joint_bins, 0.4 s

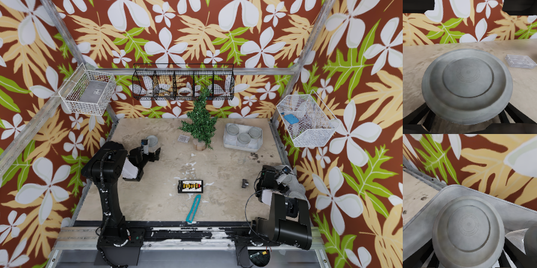R joints -14 76 15 21 40 25, 249 -475 59, 41 -76 -50, -86 -50 6, 77. L joints -2 125 42 64 9 2, 486 253 24, 92 -20 -33, -21 -98 -1, 90. Camera -119 -57 906, 63 0 -78, -1 -100 0

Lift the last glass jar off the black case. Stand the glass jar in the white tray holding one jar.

119 141 129 143 120 122 168 128 132 135 126 128 128 255
